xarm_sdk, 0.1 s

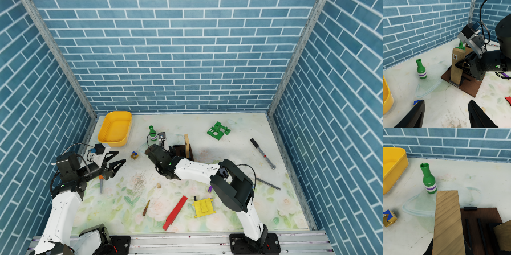R 390 81 134, 85 15 -51, 16 -99 -1, 16. L 288 249 226, 68 -69 -27, -71 -70 1, 55. Camera -126 -45 914, 64 -1 -77, -2 -100 0
right.set_servo_cartesian([390.4, 80.8, 133.6, -178.5, -59.3, 8.1])
right.set_gripper_position(147)
left.set_servo_cartesian([288.2, 249.3, 225.5, 177.1, -74.5, -42.4])
left.set_gripper_position(512)

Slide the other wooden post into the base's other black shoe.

right.set_servo_cartesian([391.8, 76.3, 132.7, -180.3, -59.2, 9.1])
right.set_gripper_position(130)
left.set_gripper_position(519)
